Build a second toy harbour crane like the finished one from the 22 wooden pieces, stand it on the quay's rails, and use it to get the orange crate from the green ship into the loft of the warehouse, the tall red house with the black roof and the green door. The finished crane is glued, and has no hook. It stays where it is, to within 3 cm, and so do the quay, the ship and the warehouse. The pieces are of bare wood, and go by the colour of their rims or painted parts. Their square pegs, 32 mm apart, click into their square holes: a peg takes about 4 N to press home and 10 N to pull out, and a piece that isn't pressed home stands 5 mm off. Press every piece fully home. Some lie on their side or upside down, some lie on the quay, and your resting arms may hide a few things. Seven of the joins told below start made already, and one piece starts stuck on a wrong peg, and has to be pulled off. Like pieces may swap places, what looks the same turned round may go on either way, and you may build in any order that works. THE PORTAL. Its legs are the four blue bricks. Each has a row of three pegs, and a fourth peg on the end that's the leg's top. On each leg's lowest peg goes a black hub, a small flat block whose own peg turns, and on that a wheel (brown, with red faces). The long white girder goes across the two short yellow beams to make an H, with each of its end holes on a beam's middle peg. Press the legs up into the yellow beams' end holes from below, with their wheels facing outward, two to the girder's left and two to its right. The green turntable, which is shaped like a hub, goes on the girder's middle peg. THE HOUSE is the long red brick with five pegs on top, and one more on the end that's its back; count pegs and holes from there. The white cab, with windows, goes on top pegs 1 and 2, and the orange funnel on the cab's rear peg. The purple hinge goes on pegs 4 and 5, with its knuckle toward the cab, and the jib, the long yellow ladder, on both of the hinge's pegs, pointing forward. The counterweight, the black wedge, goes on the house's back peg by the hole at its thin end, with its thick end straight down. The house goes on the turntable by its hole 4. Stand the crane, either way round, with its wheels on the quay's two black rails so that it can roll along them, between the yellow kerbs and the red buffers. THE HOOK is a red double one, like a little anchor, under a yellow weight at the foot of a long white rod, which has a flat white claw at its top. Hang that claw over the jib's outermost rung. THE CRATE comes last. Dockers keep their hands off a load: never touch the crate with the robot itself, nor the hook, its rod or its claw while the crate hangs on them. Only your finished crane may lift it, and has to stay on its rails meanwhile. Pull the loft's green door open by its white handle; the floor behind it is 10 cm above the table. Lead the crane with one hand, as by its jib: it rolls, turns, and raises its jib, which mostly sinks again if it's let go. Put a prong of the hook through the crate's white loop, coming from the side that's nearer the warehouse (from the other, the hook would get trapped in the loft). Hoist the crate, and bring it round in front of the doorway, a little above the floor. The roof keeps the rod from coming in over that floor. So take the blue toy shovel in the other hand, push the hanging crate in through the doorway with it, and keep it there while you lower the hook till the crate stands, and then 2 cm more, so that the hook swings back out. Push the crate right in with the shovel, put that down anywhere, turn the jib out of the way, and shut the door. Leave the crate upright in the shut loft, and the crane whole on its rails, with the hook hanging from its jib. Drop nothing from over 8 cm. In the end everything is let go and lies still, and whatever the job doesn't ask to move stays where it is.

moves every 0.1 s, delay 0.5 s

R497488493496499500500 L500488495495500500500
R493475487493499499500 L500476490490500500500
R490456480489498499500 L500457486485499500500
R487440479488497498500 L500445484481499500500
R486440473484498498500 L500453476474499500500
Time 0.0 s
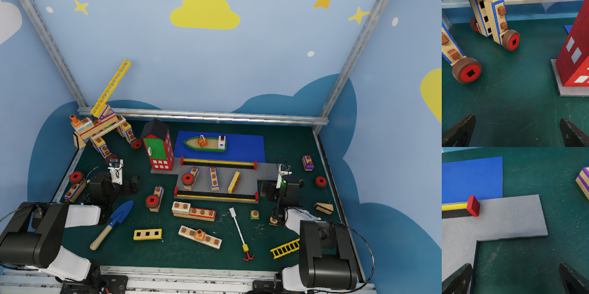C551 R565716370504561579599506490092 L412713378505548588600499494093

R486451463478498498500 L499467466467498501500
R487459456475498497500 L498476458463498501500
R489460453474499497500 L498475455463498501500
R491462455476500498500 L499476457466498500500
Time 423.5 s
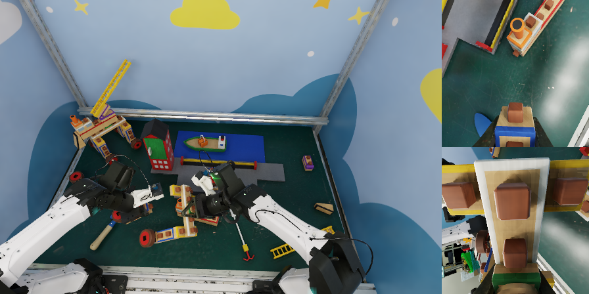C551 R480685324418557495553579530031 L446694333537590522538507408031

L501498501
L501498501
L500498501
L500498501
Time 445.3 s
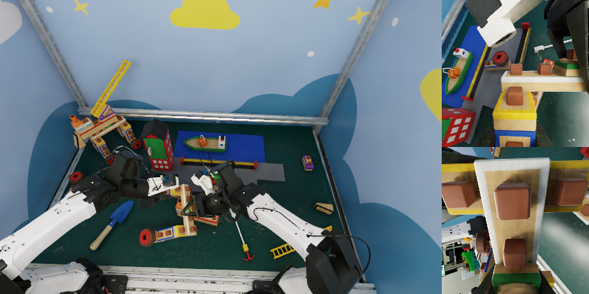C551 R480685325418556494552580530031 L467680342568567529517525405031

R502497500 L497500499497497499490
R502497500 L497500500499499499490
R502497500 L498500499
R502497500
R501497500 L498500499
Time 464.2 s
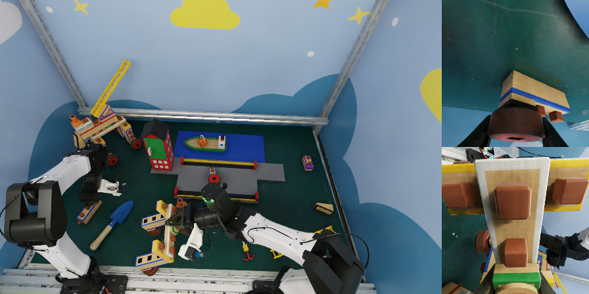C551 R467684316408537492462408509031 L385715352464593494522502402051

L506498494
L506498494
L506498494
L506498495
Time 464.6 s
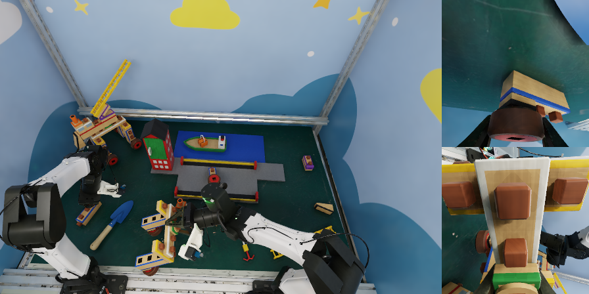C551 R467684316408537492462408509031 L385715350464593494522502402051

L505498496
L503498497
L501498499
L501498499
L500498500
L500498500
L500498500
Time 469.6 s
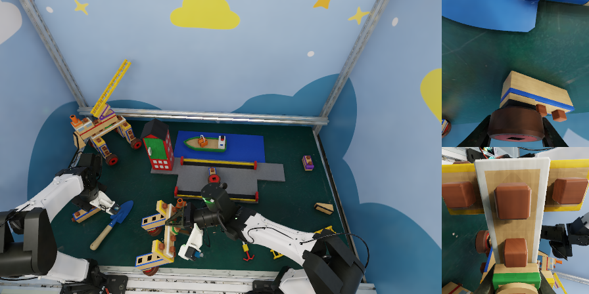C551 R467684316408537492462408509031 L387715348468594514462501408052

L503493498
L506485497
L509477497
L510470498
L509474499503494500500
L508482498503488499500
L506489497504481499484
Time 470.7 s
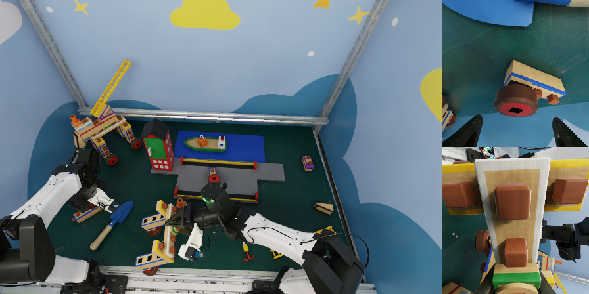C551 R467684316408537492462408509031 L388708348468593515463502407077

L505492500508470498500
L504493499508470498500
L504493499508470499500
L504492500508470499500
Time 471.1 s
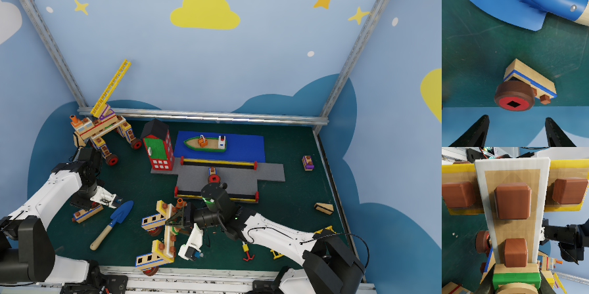C551 R467684316408538492462408509031 L389706347467593513482507402062

L504492501508470499500
L503492501509470499500
L503493500509470499500
L503493499509471499500
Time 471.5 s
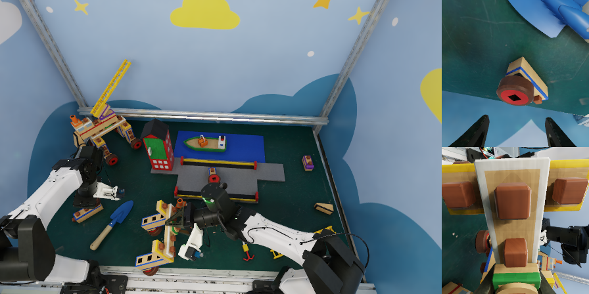C551 R467684316408538492462408509031 L390704346466593511509515401062

L503493500508471499500
L503493501508471499500
L503494501508470499500
L503494500508470499500
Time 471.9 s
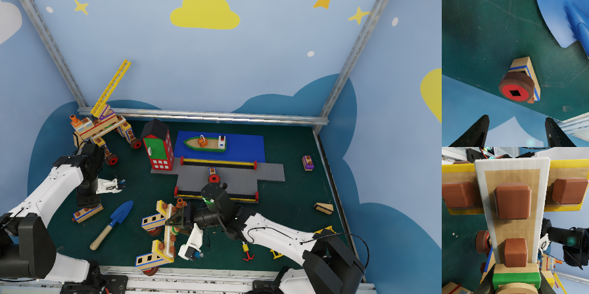C551 R467684316408538492462408509031 L390702346465593508536522409062

L503494500509470499500
L503494500509471499500
L503494500508471499500
L502495501508470498500
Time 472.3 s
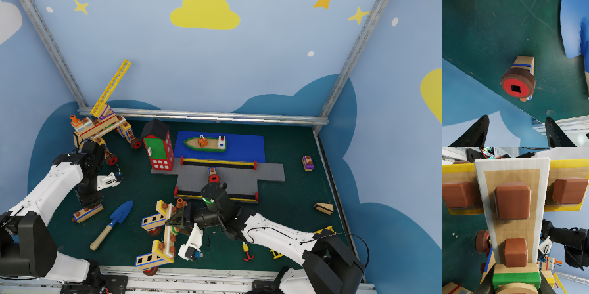C551 R467684316408538492462408509031 L390700346464593506559527424062

L502495501508470498500
L502496500508470498500
L503496500508470498500
L502497500508469497500
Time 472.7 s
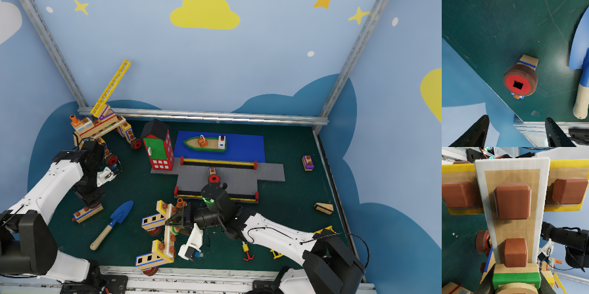C551 R467684316408538492462408509031 L390699346464593504577532444062

L501497500507469497500
L501497499507469497500
L501497499507469497500
L501497499507469498500
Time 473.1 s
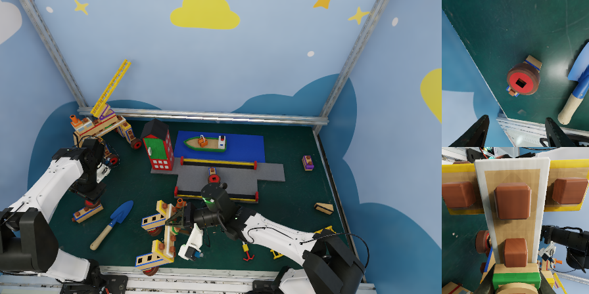C551 R467684316408538492462408509031 L390698346464593501588534468062

L500497499507469498500
L500498499506469498500
L500498499506469497500
L500498499506468497500
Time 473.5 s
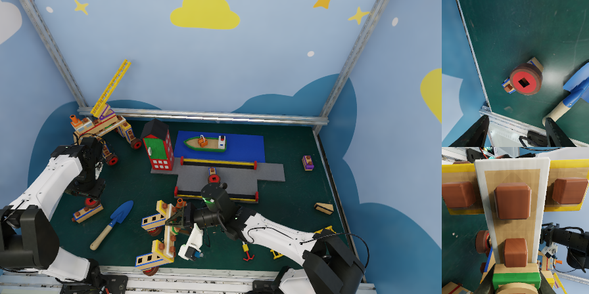C551 R467684316408538492462408509031 L389697345466594499594534496062

L501498499506469497500
L501498499505469498500
L501499499505469498500
L500499499505469498500
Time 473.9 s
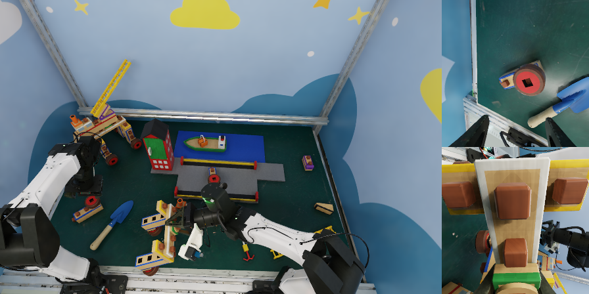C551 R467684316408538492462408509031 L389697345468595497592532524062

L499499498505468498500
L499499498504469498500
L499499498504469498500
L500499498504469498500
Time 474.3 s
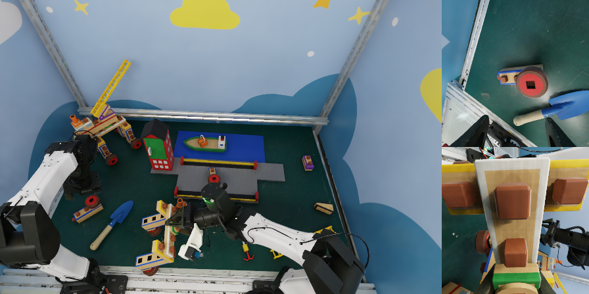C551 R467684316408538492462408509031 L388696345471596495584528547062

L500499498504469498500
L499499498503469498500
L499500498503469498500
L499500498503469498500
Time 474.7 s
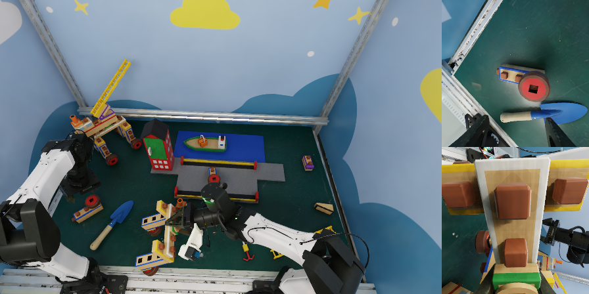C551 R467684316408538492462408509031 L386696345474596492565523572062

L500500498503469498500
L499500498503469498500
L499500498502469499500
L499501497502469499500
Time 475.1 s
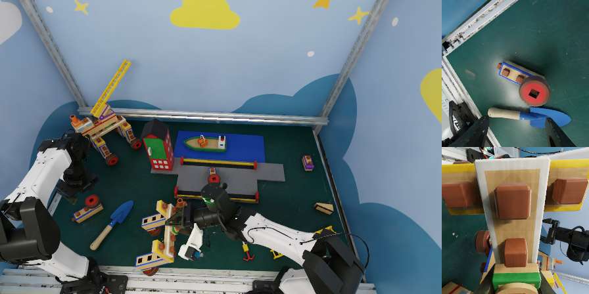C551 R467684316408538492462408509031 L385696345478597491543518589062

L499501498502469499500
L498502497502469499500
L497503498502469500500
L497504498502469500500
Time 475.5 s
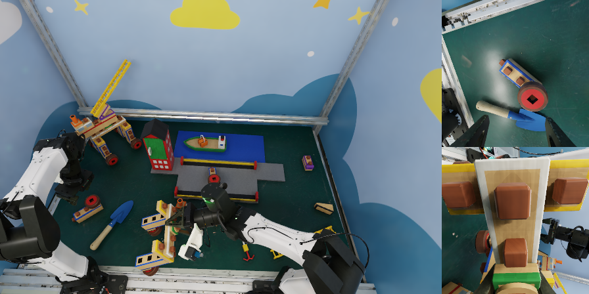C551 R467684316408538492462408509031 L384696344481598490517513598062

L497506499503469500500
L496509499503469501500
L495514498503469501500
L495524495502470501500
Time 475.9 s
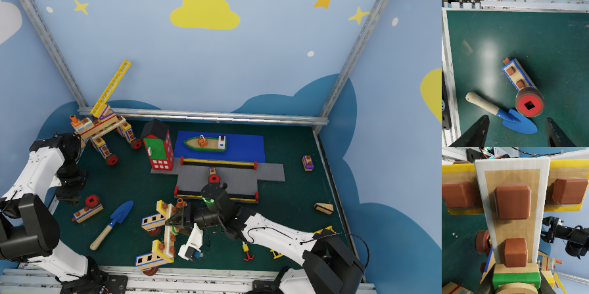C551 R467684316408538492462408509031 L382697344483598489492510599062

L495530494501473501500
L495530496501477501500
L496526499501484500500
L497522500501489500500
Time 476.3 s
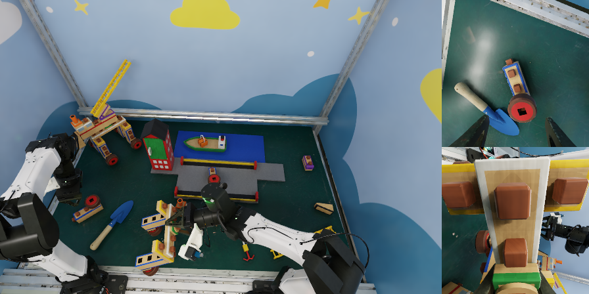C551 R467684316408538492462408509031 L380698344485598490462504592062

L499519499500492500500
L501517498499494499500
L501516497498495499500
L501515496498496499500
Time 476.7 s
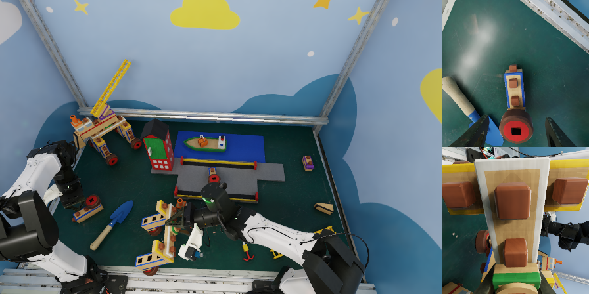C551 R467684316408538492462408509031 L378705342485598488441501581062

L501515495498496498500
L501514495498497498500
L501512496497497498500
L503509496497497498500
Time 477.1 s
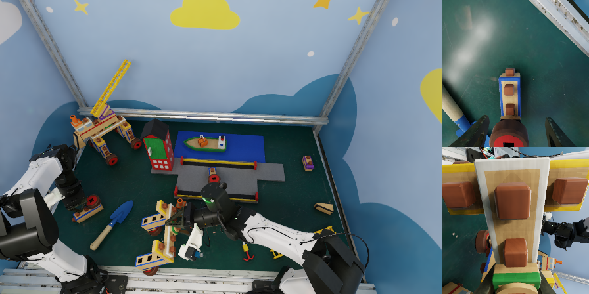C551 R467684316408538492462408509031 L377710342485598490437498577062

L503507496497498498500
L504505495497498498500
L504505495497498498500
L504505494497498498500
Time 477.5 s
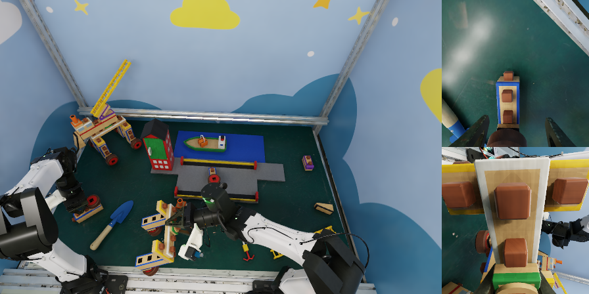C551 R467684316408538492462408509031 L376713342485598490435498576062

L504505494497498498500
L504505494497498498500
L504505494497498498500
L504505494497498498500
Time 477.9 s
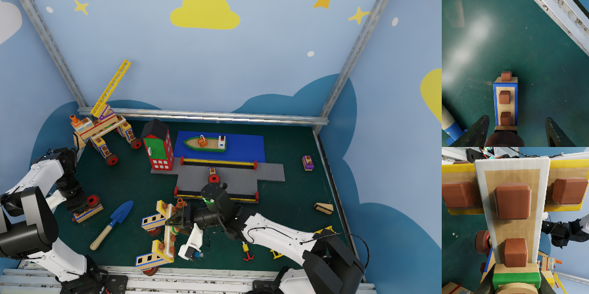C551 R467684316408538492462408509031 L376714343485598491435497576062

L504504494497498498500
L504504494497498498500
L504504494497498498500
L504504494497498498500
L506512491497499497500
L508520487497499497500
L507518489498499497500
L504516494
L502513499
L502514498
L502514497
L501512499
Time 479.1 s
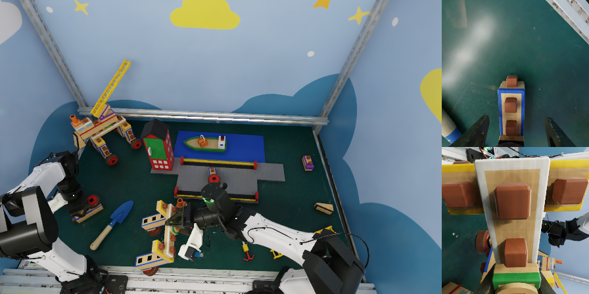C551 R467684316408538492462408509031 L377717340486598488435500576062

L501512499
L502511498
L502511497
L502512497
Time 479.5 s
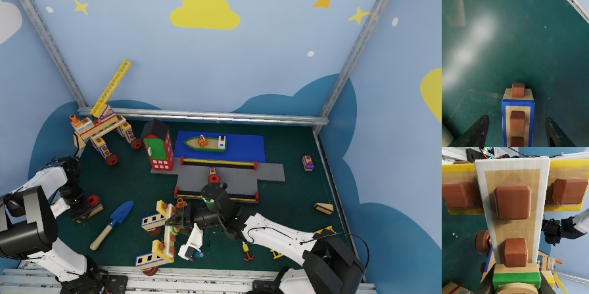C551 R467684316408538492462408509031 L377722339486598489435500576062

L502511497
L502509497
L503506497
L503504497
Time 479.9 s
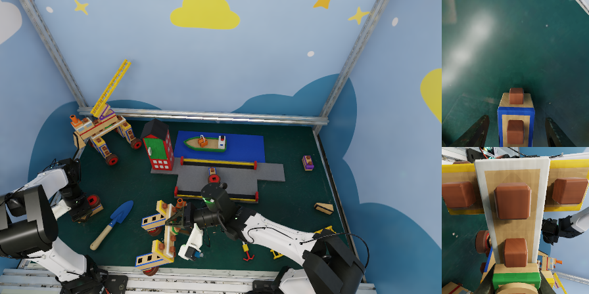C551 R467684316408538492462408509031 L377724339486598490434498575062

L503504496498502498500
L504504496498502498500
L504504496498501498500
L503503497498501498500
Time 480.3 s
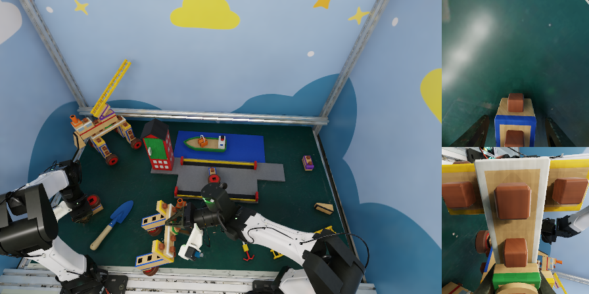C551 R467684316408538492462408509031 L376726339486598490434498575062

L503503497498501498500
L503503497498501498500
L503503497498501498500
L503502497498501498500
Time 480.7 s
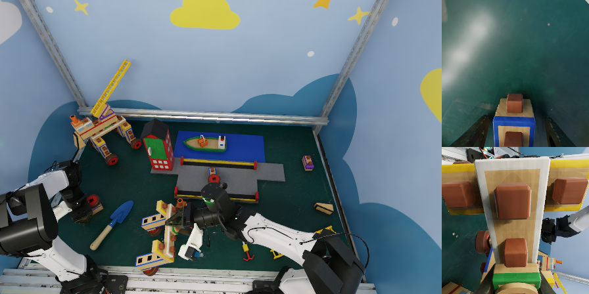C551 R467684316408538492462408509031 L376726339486598490434498575062

L504503496498501498500
L503502496498501498500
L504503495497501496500
L505504493496502495500
L505504493496502495500
L505503494496502496500
L504501496497500498500
L503501498498499500500
L503501498498499500460
L503501498498499500460
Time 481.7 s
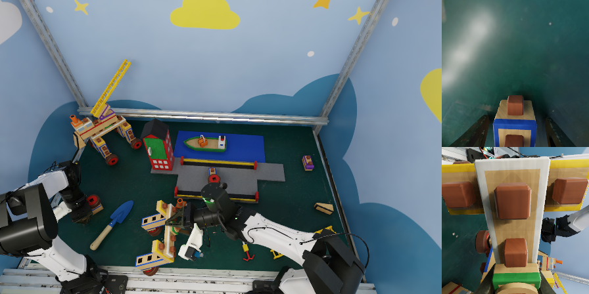C551 R467684316408538492462408509031 L376727339487599490435499576062

L503501497498499500460
L503502496498500499469
L504502496498500499469
L504502496498500499469
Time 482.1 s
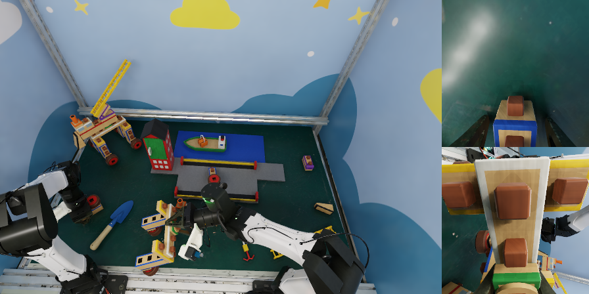C551 R467684316408538492462408509031 L376727339487599491436499576053

L505502497
L504502497
L504502497
L504502497
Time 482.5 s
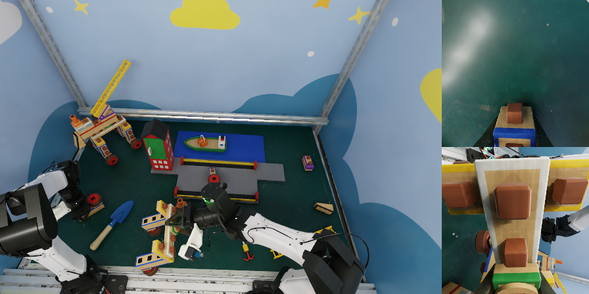C551 R467684316408538492462408509031 L376726339487599491435499576031

L505502497
L505502497
L504502496
L503502496
L503502496
L503502496
L504502496
L504502496
L503502496
L504489496
L504477496498501499490
L508471496498508497490
L511467500500516495490
L514469502502523493490
L517473501501526492490
L518477500501528491490
L518477501502529491490
L518477502504530492490
L518477503505530492490
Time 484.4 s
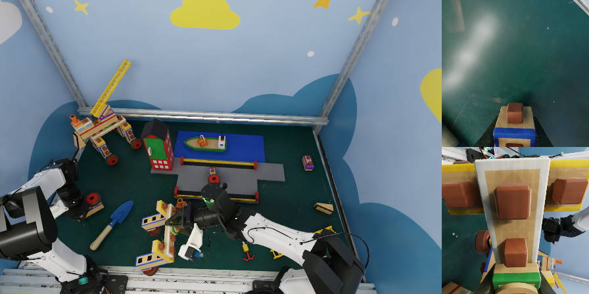C551 R467684316408538492462408509031 L377721337489599489440503580031

L518477503505530492490
L517478503505530492490
L517479504505530492490
L518478504506530493490
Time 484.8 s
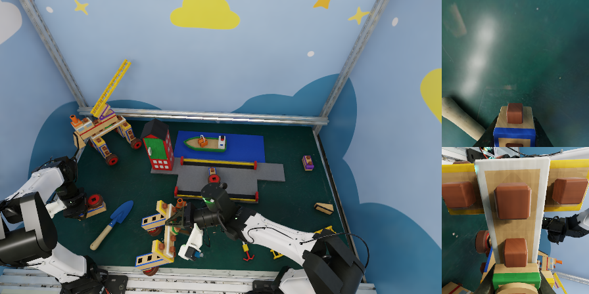C551 R467684316408538492462408509031 L381717336495599490462508592031

L518478503507530493490
L518478503507530493490
L518478503508529493490
L518479504508529493490
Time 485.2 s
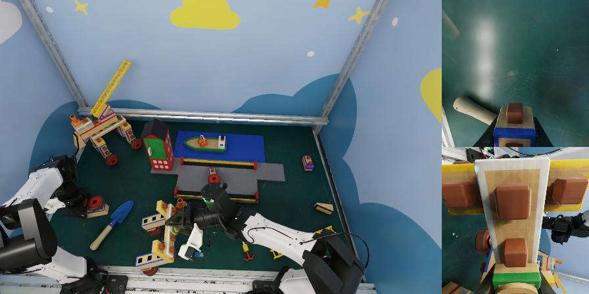C551 R467684316408538492462408509031 L385714336500600492485508599031

L518479503508530493490
L518479503509530493490
L518479504510530493490
L518479503510529493490
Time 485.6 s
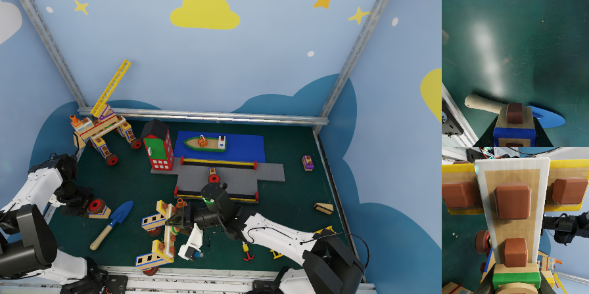C551 R467684316408538492462408509031 L390710335507600494516505599031

L518479504510529493490
L518479504511529493490
L519479504512530494490
L519479503512530494490
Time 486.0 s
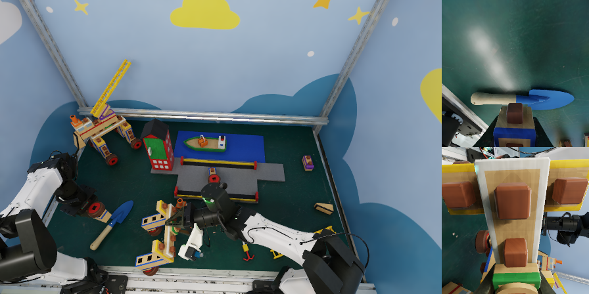C551 R467684316408538492462408509031 L394707335512599496542499591031

L519478503512529494490
L518479504513529493490
L518479504513529493490
L519479503514529493490
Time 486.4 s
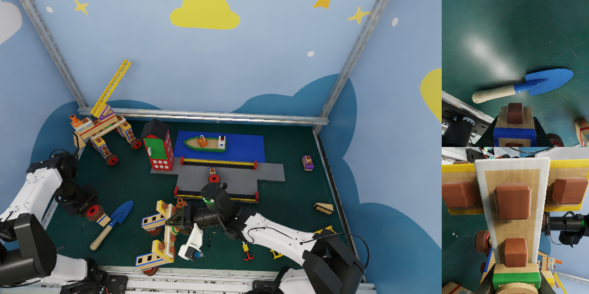C551 R467684316408538492462408509031 L398704334518598497563490577031

L520478503514529493490
L520478503515529493490
L520479504515528493490
L520479504515528493490
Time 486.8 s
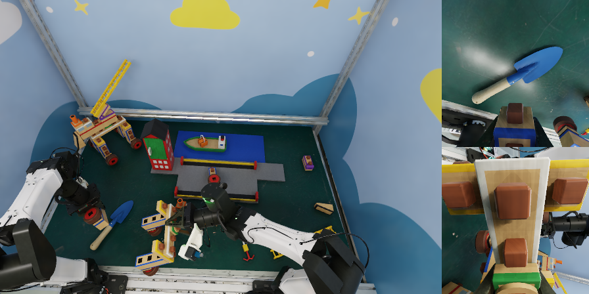C551 R467684316408538492462408509031 L403701334524597499580481556031

L520479504516528493490
L520478503516528493490
L520478503517528493490
L521478503517528493490
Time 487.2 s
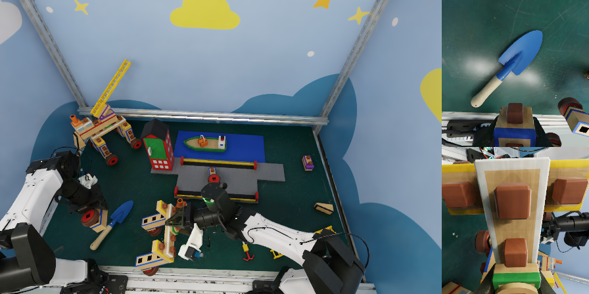C551 R467684316408538492462408509031 L407698333530595500590472532031

L521479504517528493490
L521479504517528493490
L521479503518528492490
L521478503518528492490
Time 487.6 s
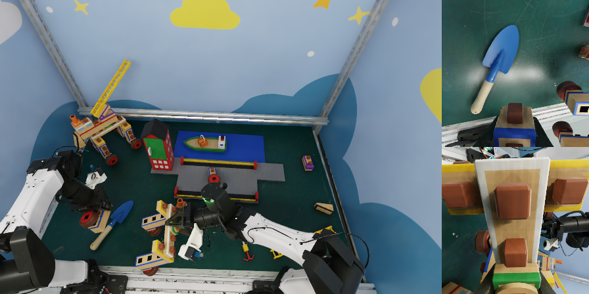C551 R467684316408538492462408509031 L412696333535594500593465505031

L521478503519527492490
L522478503519527492490
L522478503519527491490
L522478503519527491490
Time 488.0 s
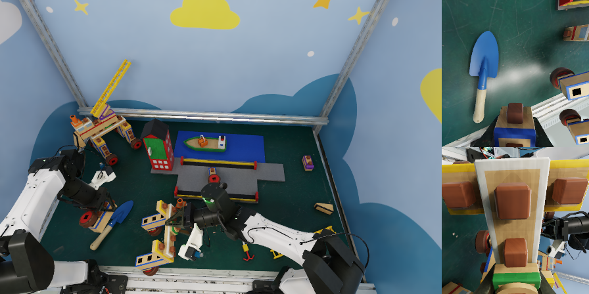C551 R467684316408538492462408509031 L416693333540591500589461478031

L522478503520527491490
L522478502520527491490
L522478502520526490490
L522477502520526490490
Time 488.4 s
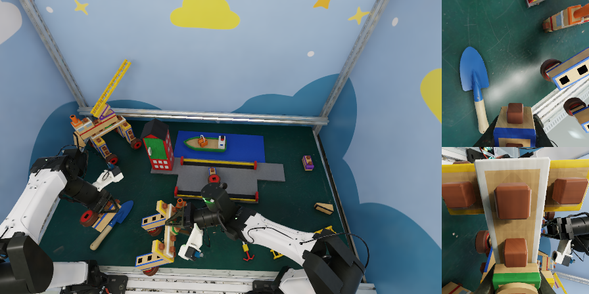C551 R467684316408538492462408509031 L420691332546589500578460452031

L523477502521526490490
L523477502521526490490
L524478501521526489490
L523478502521526489490
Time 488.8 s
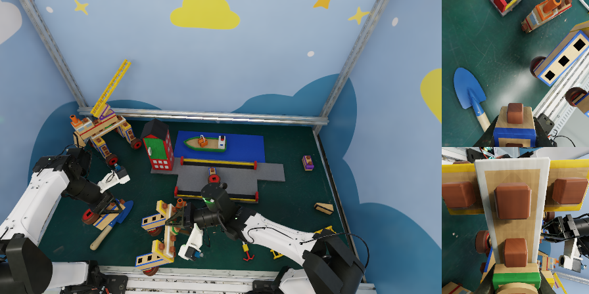C551 R467684316408538492462408509031 L425689331551586498561463430031

L524478501521526488490
L524478502521526488490
L525479501520525488490
L526480501520525488490
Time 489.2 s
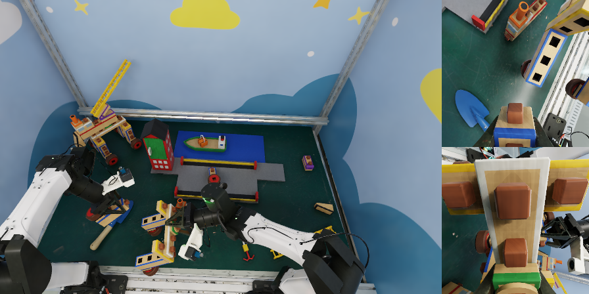C551 R467684316408538492462408509031 L429687331555583497540470413031

L526485502517522489490
L526490503514518489490
L525495504511512491490
L524499505508507492490
